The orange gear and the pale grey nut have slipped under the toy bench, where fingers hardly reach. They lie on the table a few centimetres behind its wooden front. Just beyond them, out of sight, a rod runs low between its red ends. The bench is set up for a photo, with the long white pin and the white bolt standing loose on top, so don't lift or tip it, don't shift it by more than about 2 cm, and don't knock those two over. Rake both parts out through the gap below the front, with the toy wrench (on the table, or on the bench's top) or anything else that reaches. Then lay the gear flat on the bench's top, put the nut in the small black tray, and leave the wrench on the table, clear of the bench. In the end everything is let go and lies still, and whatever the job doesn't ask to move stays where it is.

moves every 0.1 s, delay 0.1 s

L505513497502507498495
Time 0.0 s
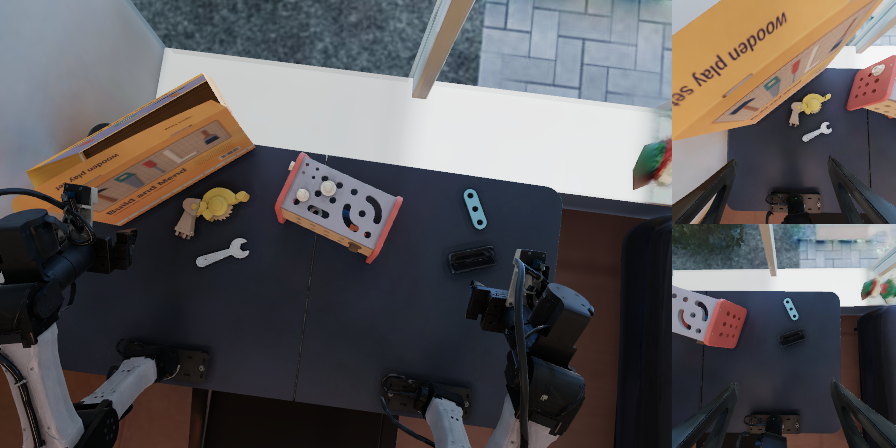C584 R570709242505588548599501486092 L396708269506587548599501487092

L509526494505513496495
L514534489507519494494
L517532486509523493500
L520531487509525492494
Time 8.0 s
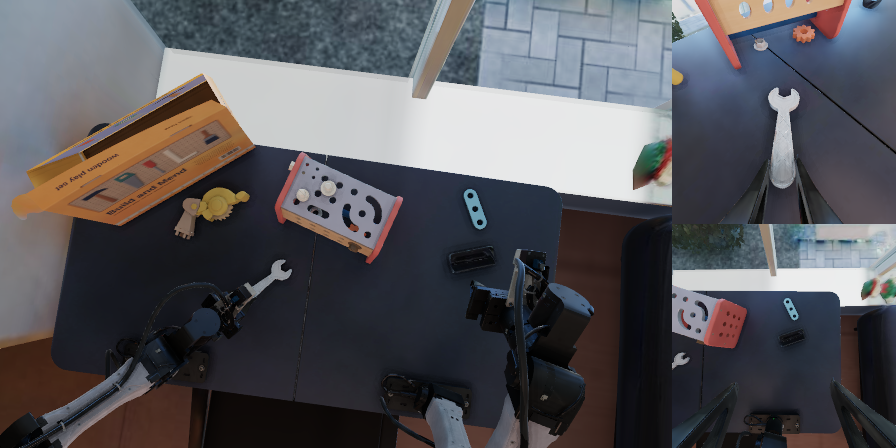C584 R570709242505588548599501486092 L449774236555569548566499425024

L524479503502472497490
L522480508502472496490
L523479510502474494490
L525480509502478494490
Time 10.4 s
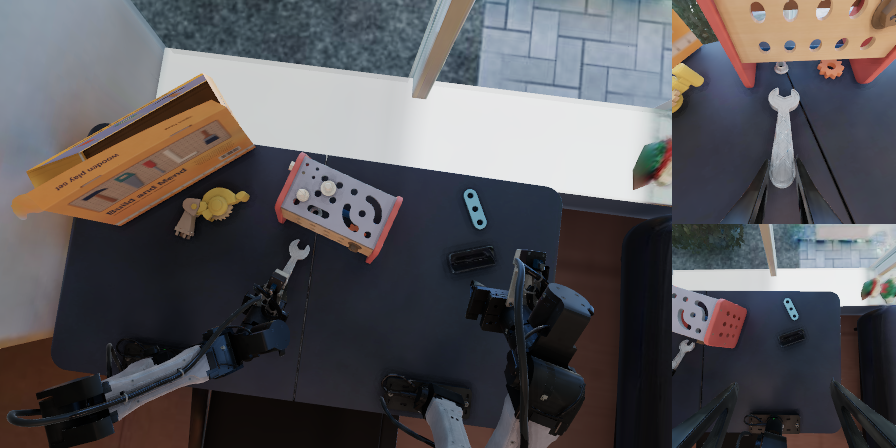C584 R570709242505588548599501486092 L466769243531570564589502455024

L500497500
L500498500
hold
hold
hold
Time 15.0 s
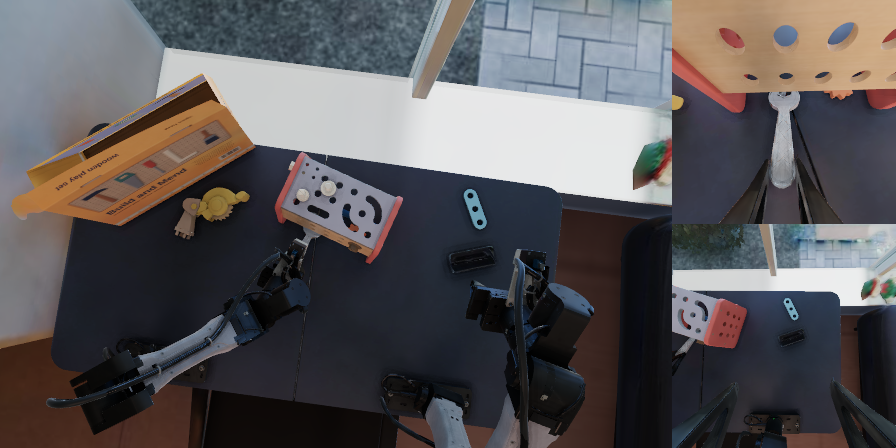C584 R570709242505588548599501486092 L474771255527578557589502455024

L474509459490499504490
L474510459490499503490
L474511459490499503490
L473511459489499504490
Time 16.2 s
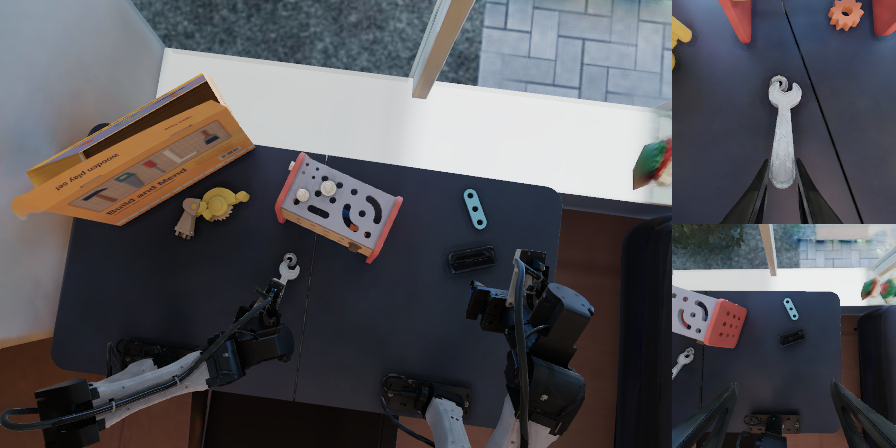C584 R570709242505588548599501486092 L460769231517587546590505456024

L522475491509501493490
L532487492515500492490
L534502493518498494490
L533510496519497495490
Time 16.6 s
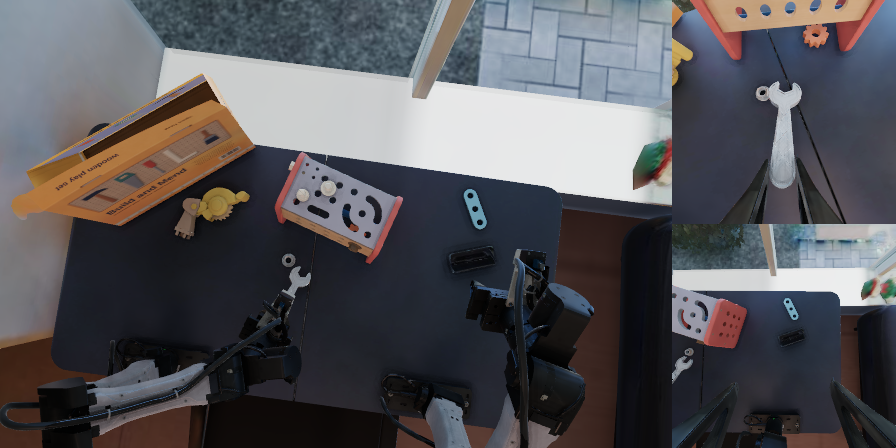C584 R570709242505588548599501486092 L469764227524582552588504452024

L522506500516496496490
L519503506515496496490
L520500510513496496490
L520501510512498497490
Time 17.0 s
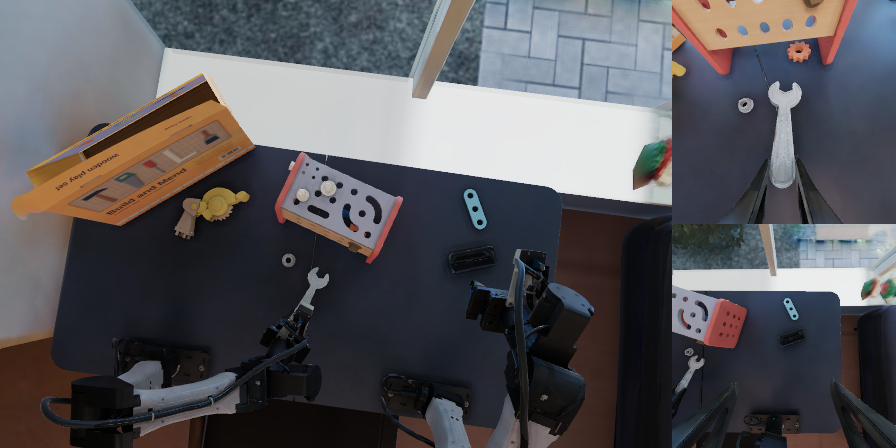C584 R570709242505588548599501486092 L478767226527572564588508454024

L513500512508498499490
L508498513505499500490
L507497513503500501490
L505498514
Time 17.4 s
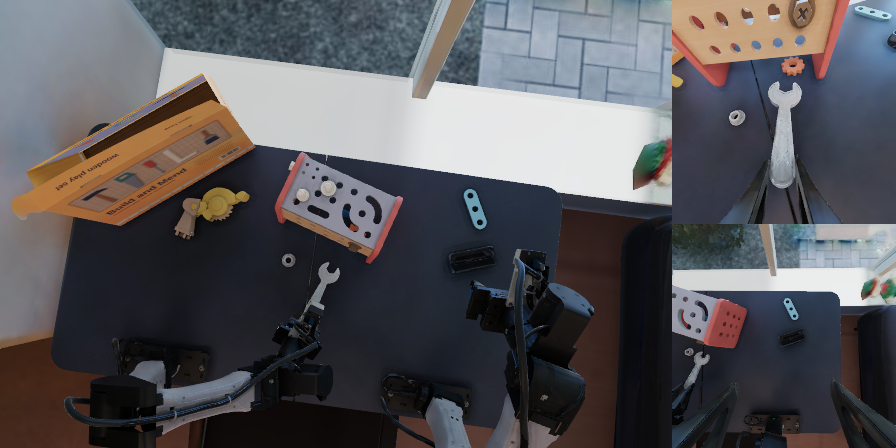C584 R570709242505588548599501486092 L484768229528567569589508455024

L503500513
L503500511
L503500510
L504500510
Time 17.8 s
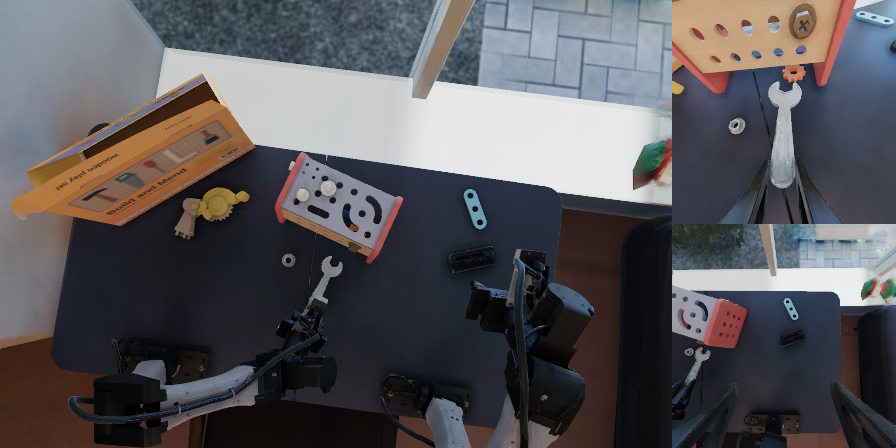C584 R570709242505588548599501486092 L485768232528566570589510456024

L503501507
L501502504
L500502502
L500502502
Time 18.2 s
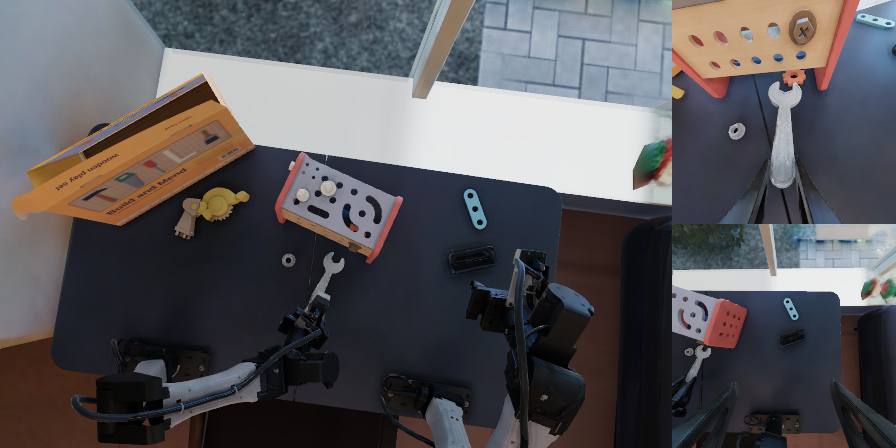C584 R570709242505588548599501486092 L486767234527565571589510456024

L500502502
L500502502
hold
hold
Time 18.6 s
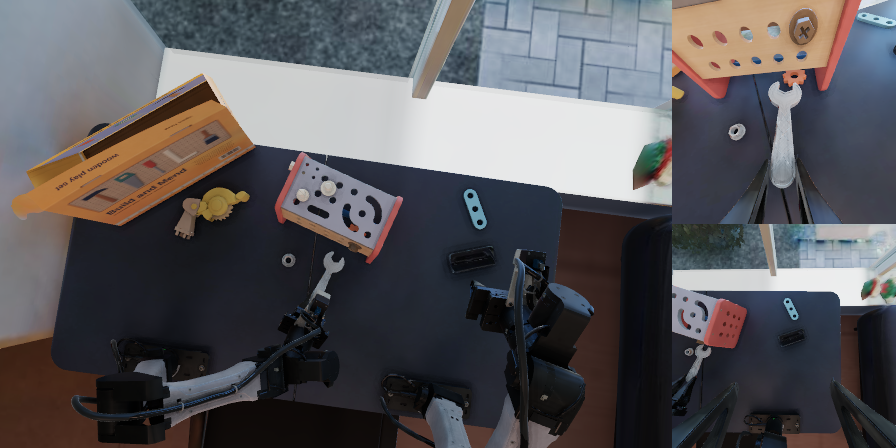C584 R570709242505588548599501486092 L486768234527566570589511456024

hold
hold
hold
hold
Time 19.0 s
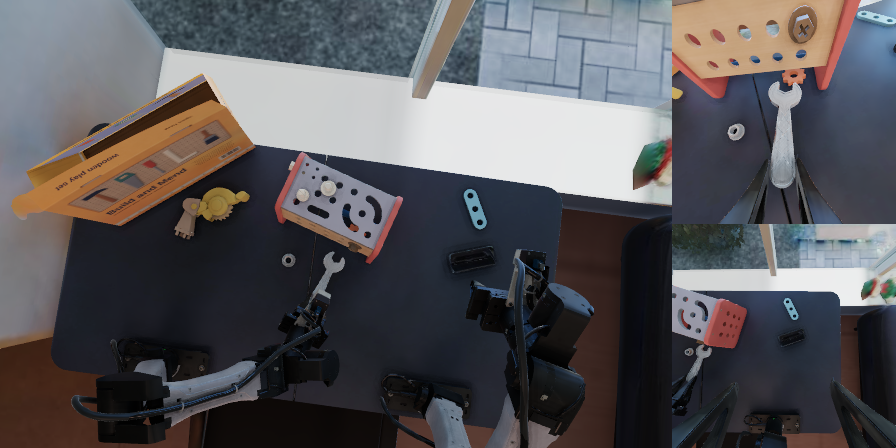C584 R570709242505588548599501486092 L486768234527566570589511455024

L502500504495499503490
L505501509489498506490
L508501512484497508490
L510502510482497508490
L512504510484498506490
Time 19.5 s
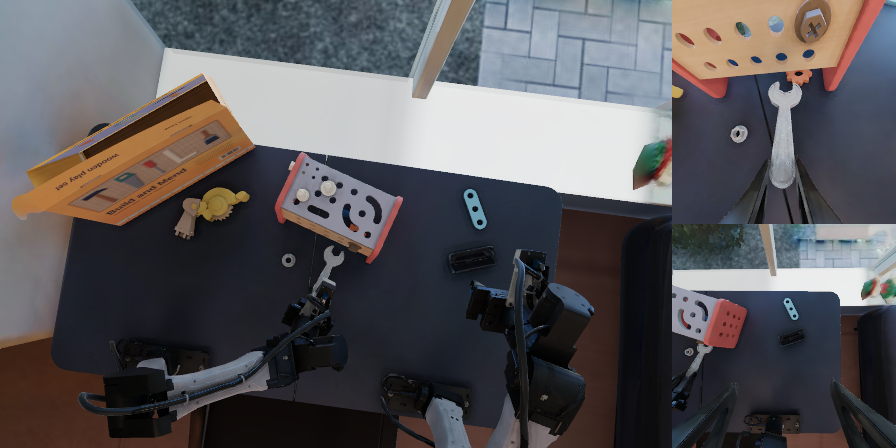C584 R570709242505588548599501486092 L488767239519575564590513458024

L513505512486499504490
L512507514490500503490
L510506513494501502490
L507506510497502502490
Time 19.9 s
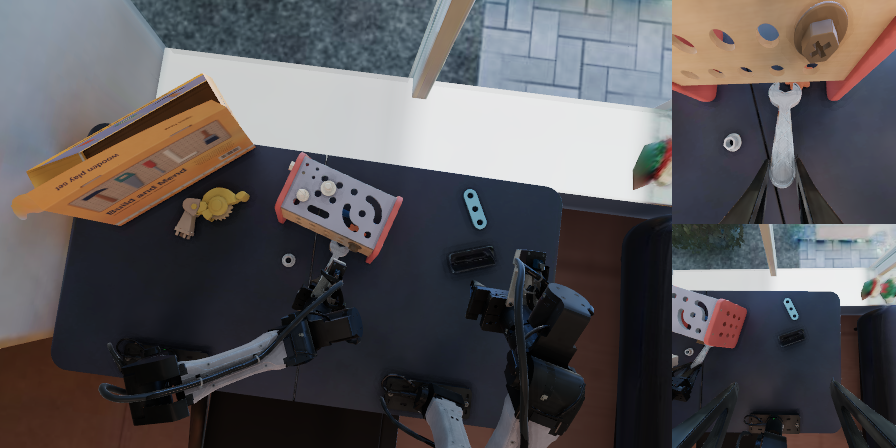C584 R570709242505588548599501486092 L492768245514583554591511459024

L504505506498502502490
L503503506
L504502506
L504501506
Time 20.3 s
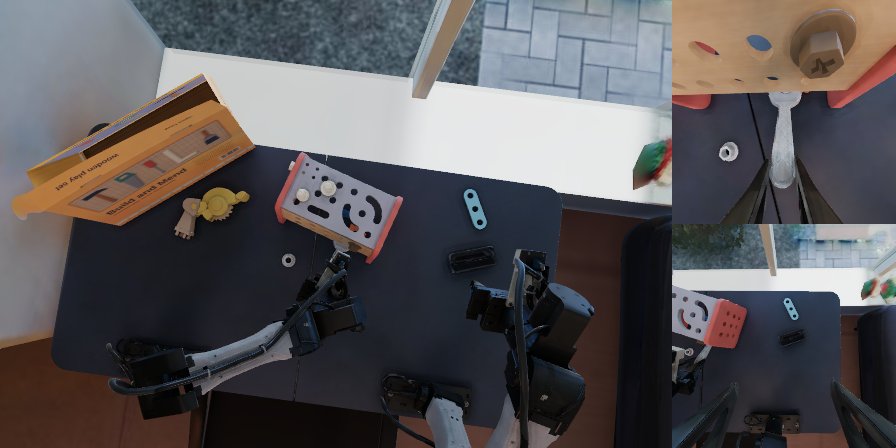C584 R570709242505588548599501486092 L494770248514584552590511458024

L504501506
L504502506
L504502507
L503502504
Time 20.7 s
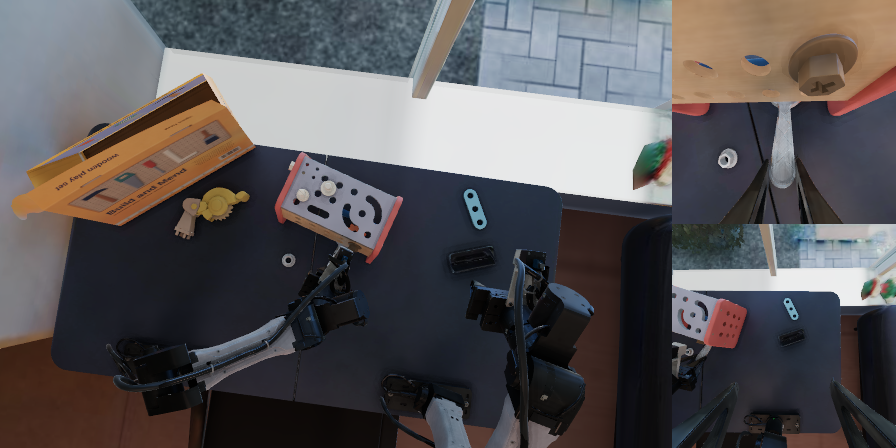C584 R570709242505588548599501486092 L495770250514584552590511458024

L502501501
hold
hold
L501505499
L501511499
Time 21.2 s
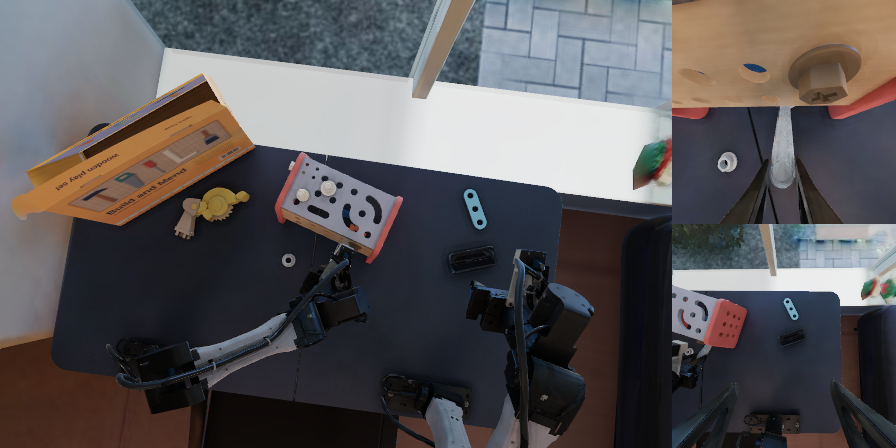C584 R570709242505588548599501486092 L496770251514584552590511458024

L494515489498501502490
L485518478496500504490
L477516468494500505490
L474513461492500506490
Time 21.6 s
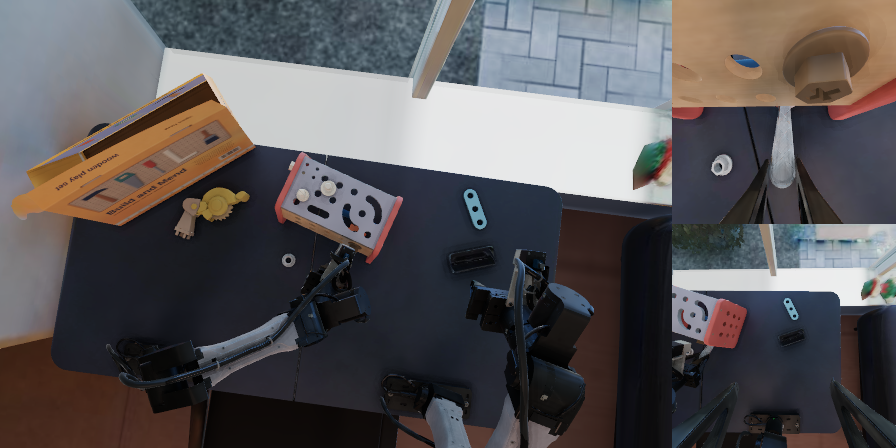C584 R570709242505588548599501486092 L496772251514584553590511458024

L470511456490500506490
L468510455489500506490
L467510455488499506490
L466510455487499506490
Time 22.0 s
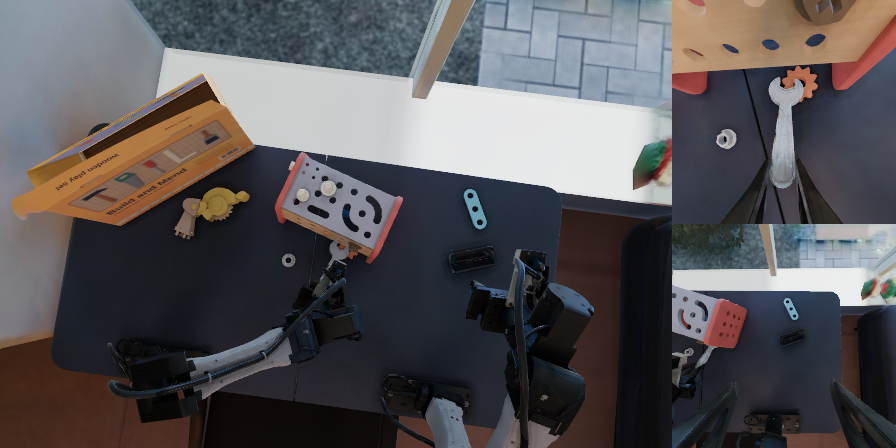C584 R570709242505588548599501486092 L490773241511586550590513458024

L466510455486499506490
L464510455486499506490
L472511464488499504490
L479511474490500504490
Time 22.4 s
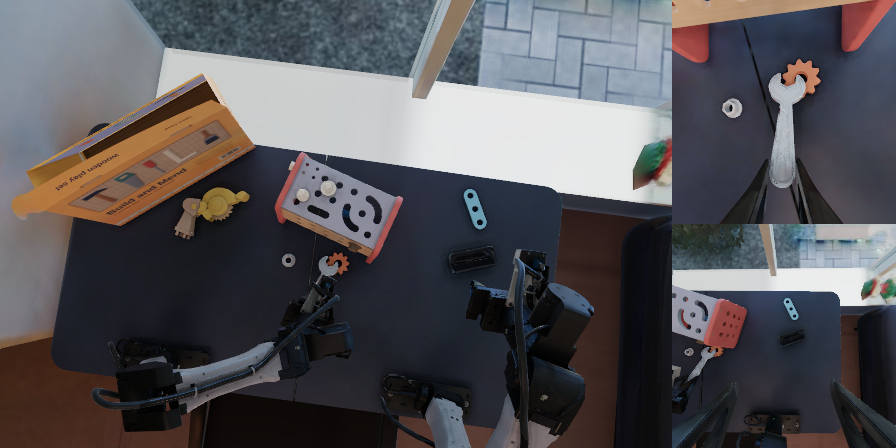C584 R570709242505588548599501486092 L483772232508590544590513458024

L484502481492500504490
L484493483493501504490
L486473484493501503490
L493455487494500501490
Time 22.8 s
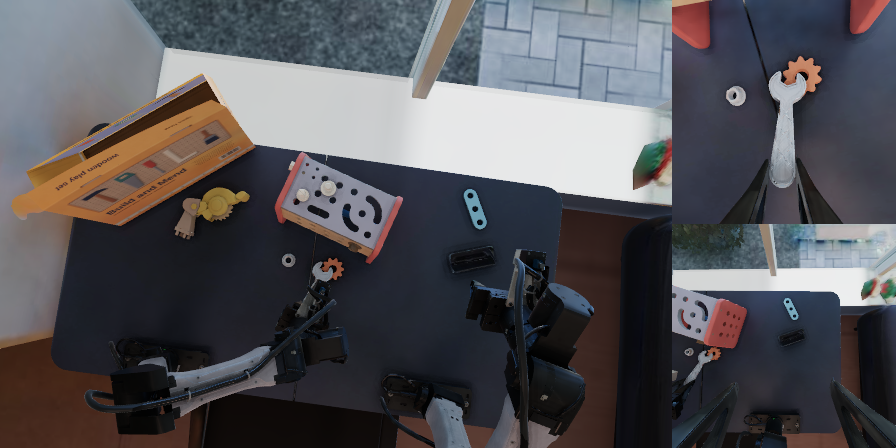C584 R570709242505588548599501486092 L480771229504592540590515458024

L500460490496500497490
L505472494499500494490
L499487494500500497490
L496493495
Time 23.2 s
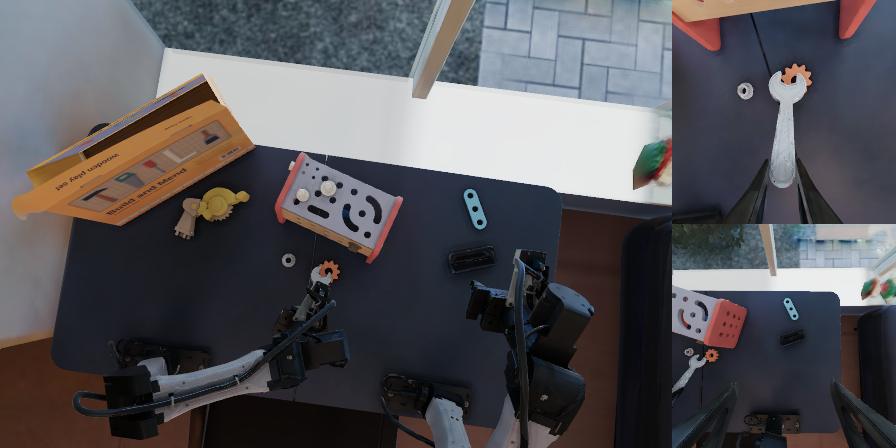C584 R570709242505588548599501486092 L480762227504593536589513457024

L497493495
L497493495
L498493496
L499494498
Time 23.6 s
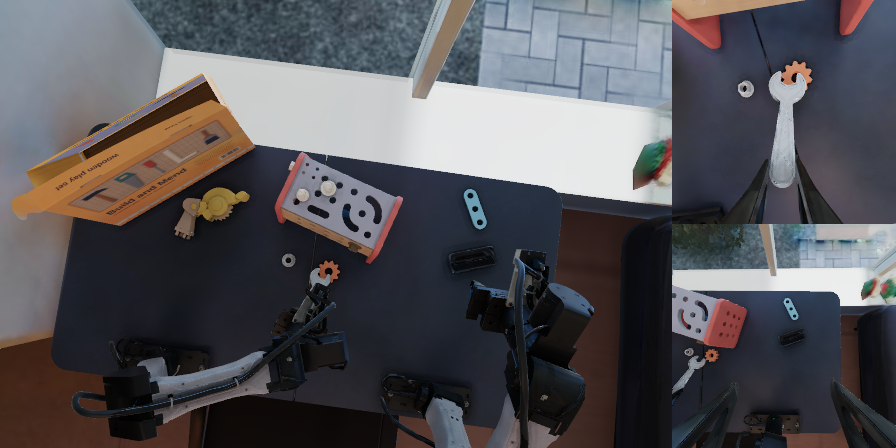C584 R570709242505588548599501486092 L479762226503593536589513457024

L498497499
hold
hold
hold
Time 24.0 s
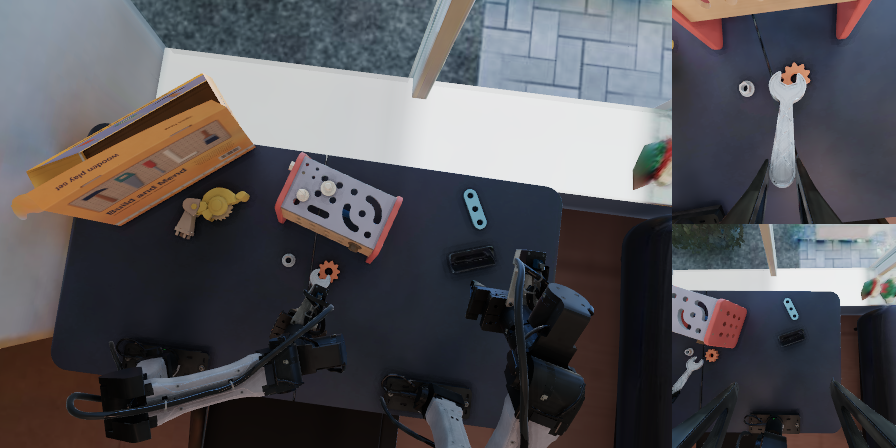C584 R570709242505588548599501486092 L479760226505593536590512457024

hold
R487507500499497500500 L486503505501502498490
R473514500499494500500 L472506510503504496490
R464520500499493499500 L462508514504507496490
R475513499500497499500 L471506514504506499490
R477513498499498499500 L470509514504507500490
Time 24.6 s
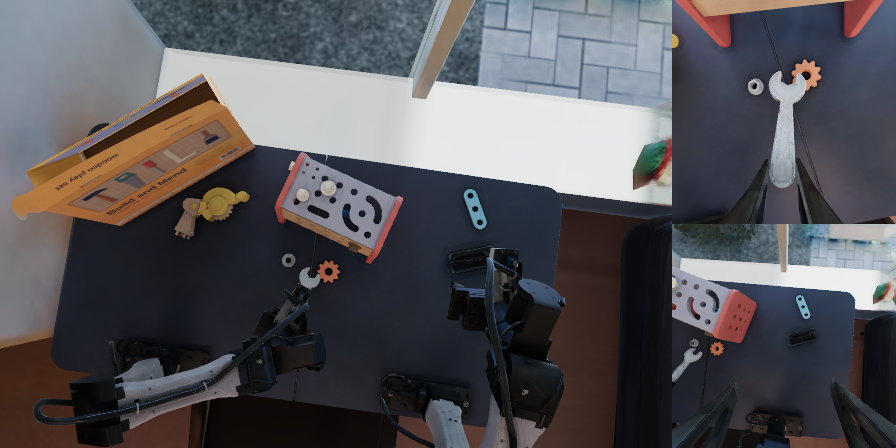C584 R561713242500588547600502495092 L471761227512592538589507455024

R474516499499497499500 L468512515505507499490
R466520499498495499500 L459513518506508499490
R477514499 L471509513504507500490
R478514499500499498500 L471510512504508501490
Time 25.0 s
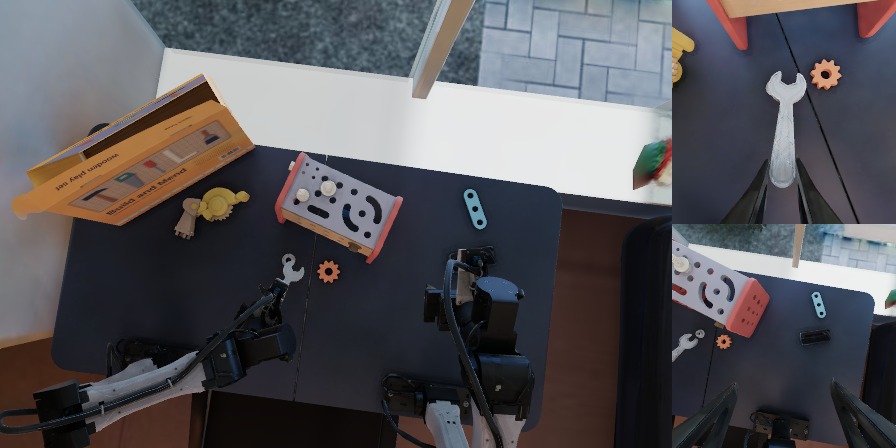C584 R551719242497589545600502504092 L461762231518589542587505451024

R474516500500498498500 L469512513504508500490
R467520498499496498500 L460514515505509499490
R478514499 L472511510503508500490
R479514500499499499500 L473512509503510501490
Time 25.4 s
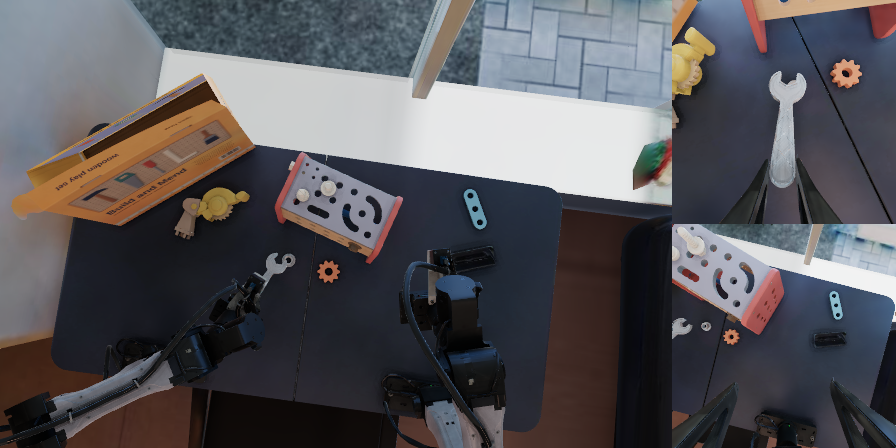C584 R540724241494590543599501511092 L450764236524586546585503448024

R474516502500498499500 L471514510503511500490
R467521501499495499500 L462515512504511499490
R478517500499498498500 L476511506502511500490
R478519502498498498500 L478512504502513500490
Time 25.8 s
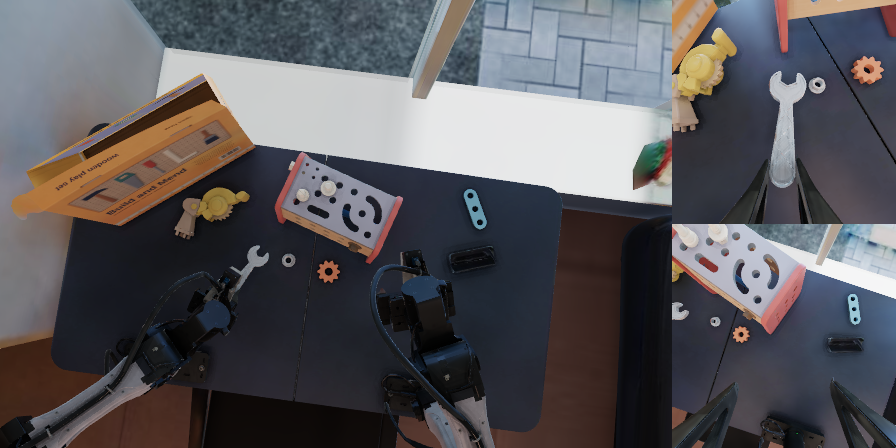C584 R531729241491590542598501518092 L438766240529582549584503446024

R473520504498497498500 L475513505502513498490
R466525504498495498500 L468515506503514498490
R478520503498498498500 L483511502503514498490
R479520503498498497493 L484510498503517497490
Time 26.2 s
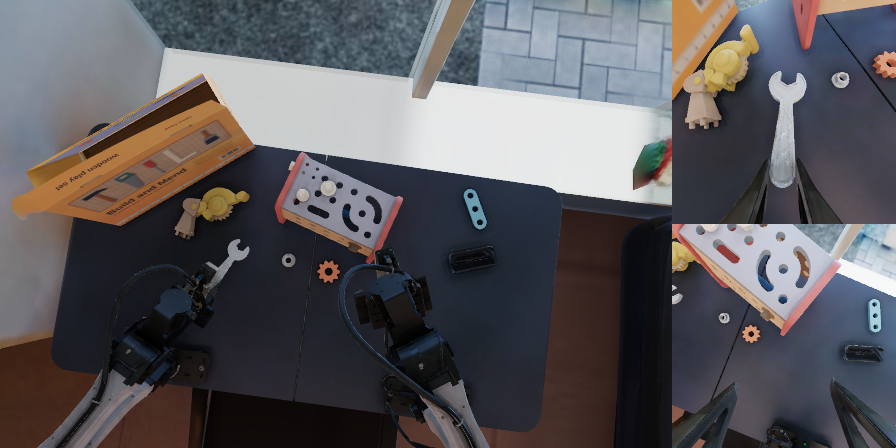C584 R520734242489591540597501525092 L427767244533579552583503444024

R474520505499497498493 L478511496503517496490
R466526506498495498500 L470511496504517495490
R478521503498497497500 L487509493503519496490
R478521504498497497492 L495510491505521495490
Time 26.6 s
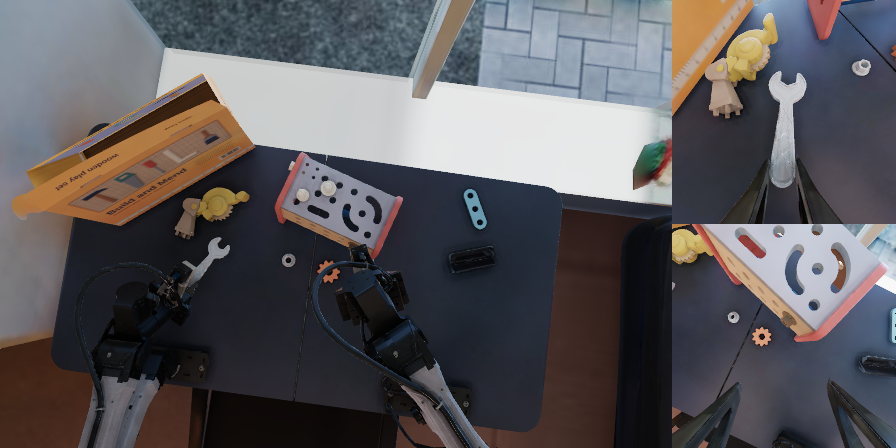C584 R511740243487592538595501532085 L414770245536577553582502442024

R474520506499496498492 L495515490505519494490
R466525508498494498500 L487521490505517493490
R476519505498496498500 L496514491505516494490
R475517507499496498491 L505516493506515495490
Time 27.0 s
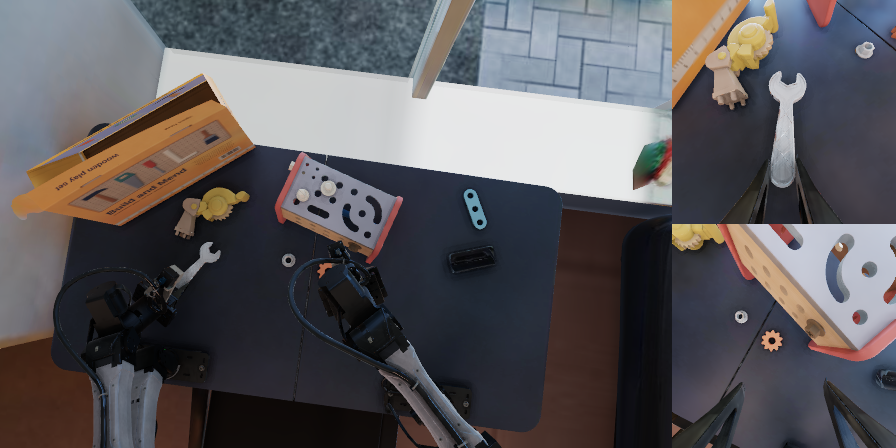C584 R502747245486593534593500538078 L407775244543575551577500436024

R470514510501495500491 L508520496506512496490
R462518512500493500500 L504528496503508496490
R472511509501495500500 L505522494501505496490
R470510510501494500492 L506511494501504496490
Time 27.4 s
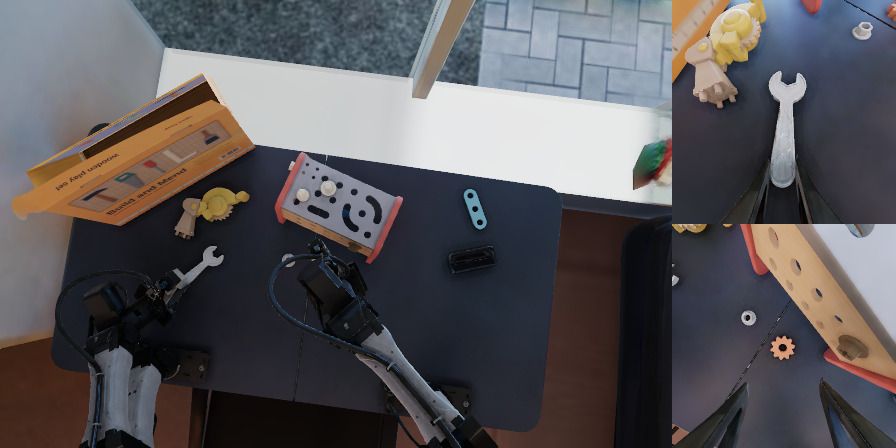C584 R494755246486594531590499544069 L407782243548573550571502429024

R466511512501492501492 L506503496501503496490
R462515513500491501500 L505501499502502496490
R463521510499490500492 L505501499502502496490
R463521510499489501492 L505500499502502496490
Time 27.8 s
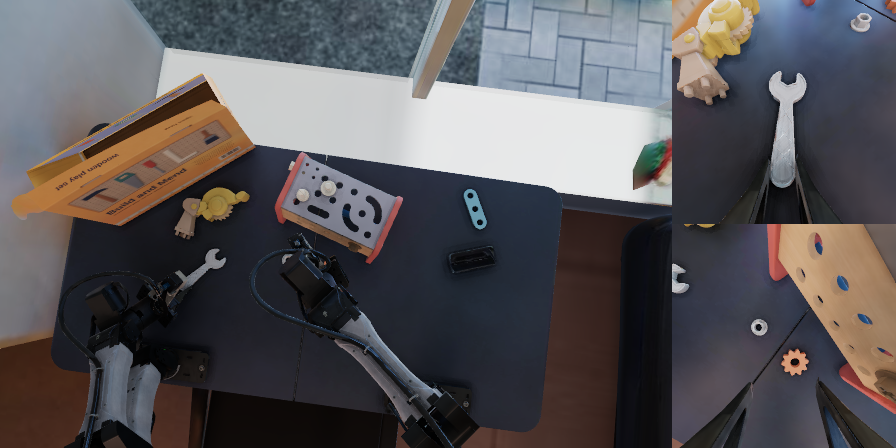C584 R485760249485594529587499549060 L407783242549572549569502428024

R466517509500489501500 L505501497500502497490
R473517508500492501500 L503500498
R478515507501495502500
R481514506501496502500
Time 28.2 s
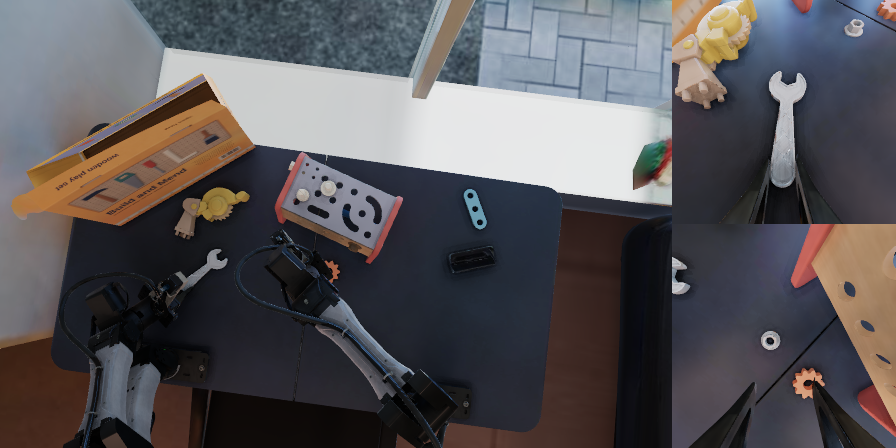C584 R477768252483595527583499555055 L408783242551570549568502427024

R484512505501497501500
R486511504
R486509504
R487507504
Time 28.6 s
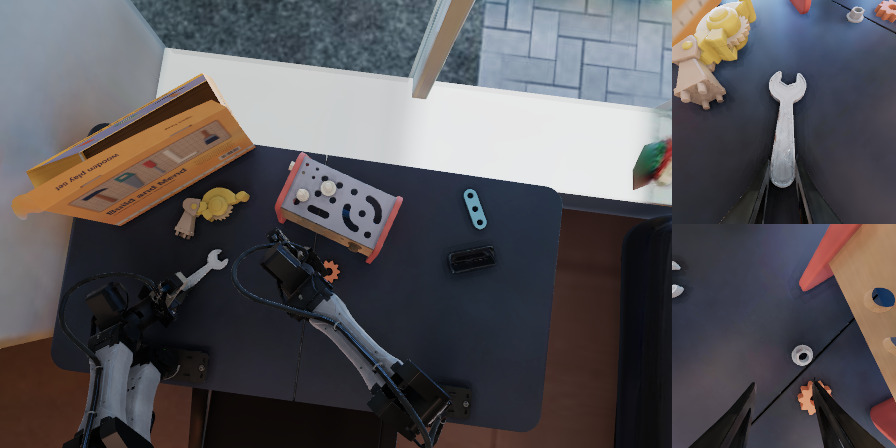C584 R474772253483595526583499556054 L408783242552570549568502427024

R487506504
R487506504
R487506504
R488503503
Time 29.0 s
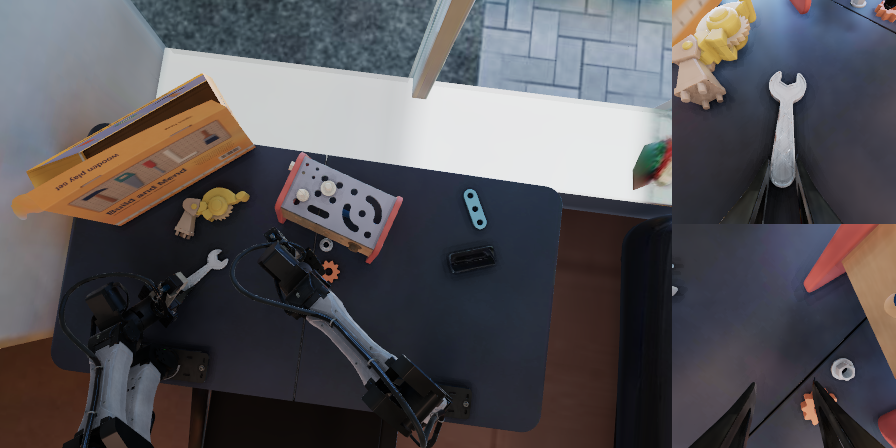C584 R473775253483595526582499557054 L408783242552570549568502427024

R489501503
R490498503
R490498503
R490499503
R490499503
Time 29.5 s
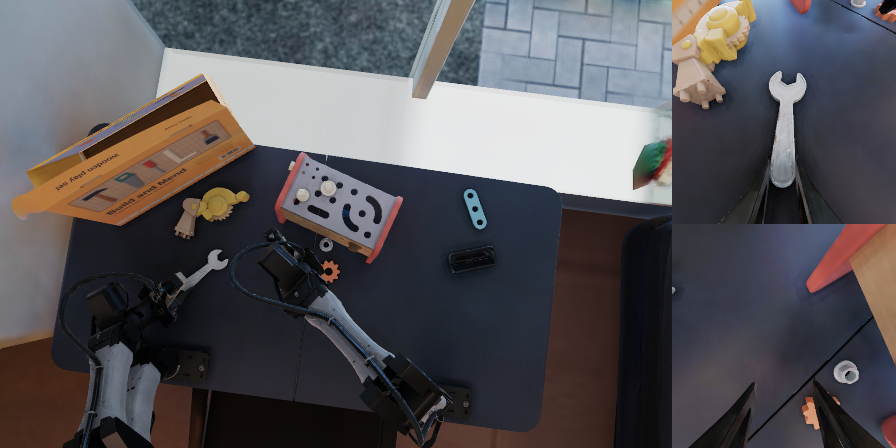C584 R472776254483595526582499557054 L408783242552570549568501427024

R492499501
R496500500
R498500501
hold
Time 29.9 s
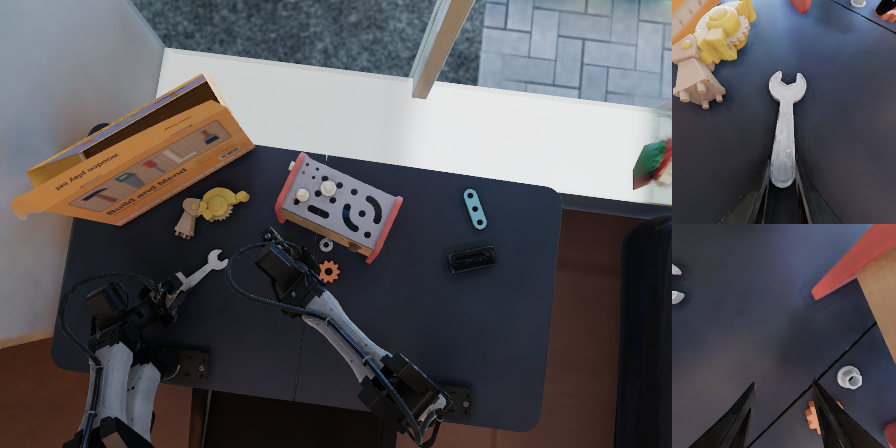C584 R470775254482595527582499558054 L408783242552570549568501427024

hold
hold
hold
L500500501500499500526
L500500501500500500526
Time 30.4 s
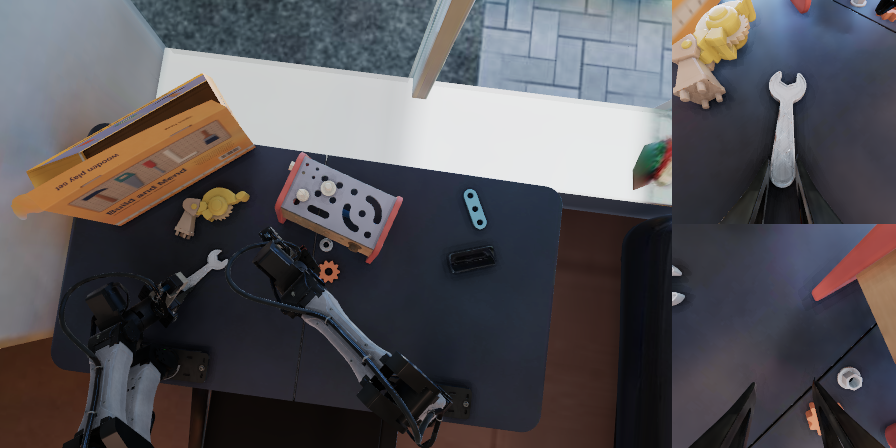C584 R470775254482594527582499558054 L408783242552570549568501427026

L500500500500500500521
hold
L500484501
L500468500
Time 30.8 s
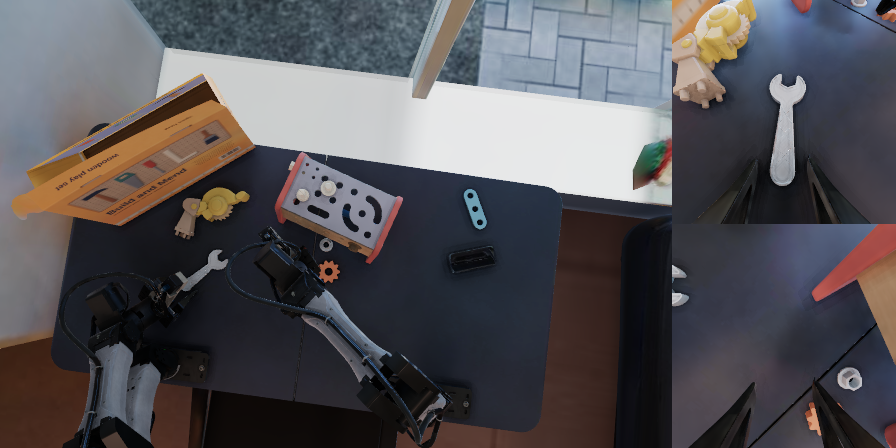C584 R470775254481594527582499558054 L409783241552571548568499427049

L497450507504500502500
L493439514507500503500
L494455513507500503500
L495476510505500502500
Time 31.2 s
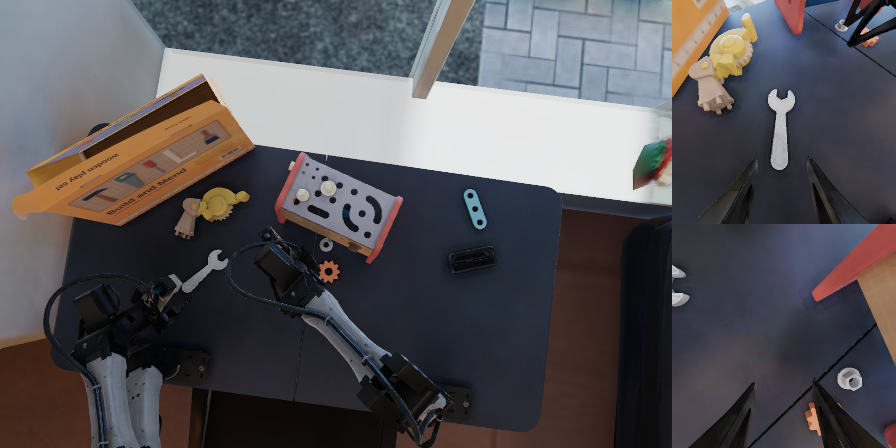C584 R470775254481594527582499558054 L409770240552571547568498427049

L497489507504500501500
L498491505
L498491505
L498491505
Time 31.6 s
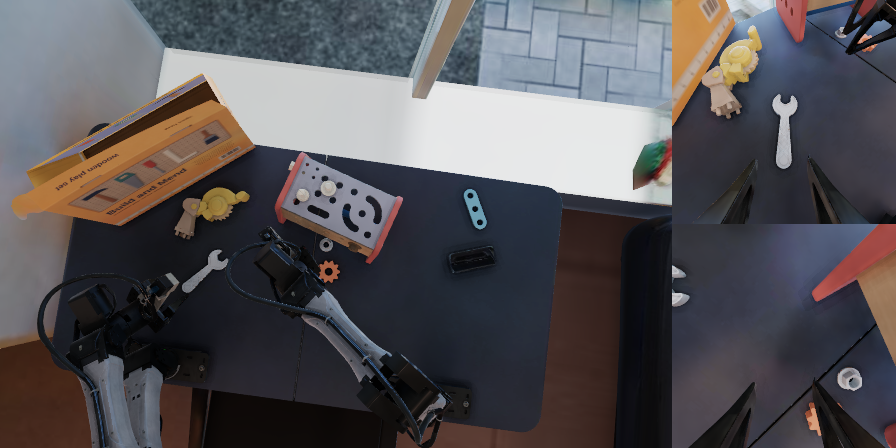C584 R470775254481594527582499558054 L409768241552571548568500427049

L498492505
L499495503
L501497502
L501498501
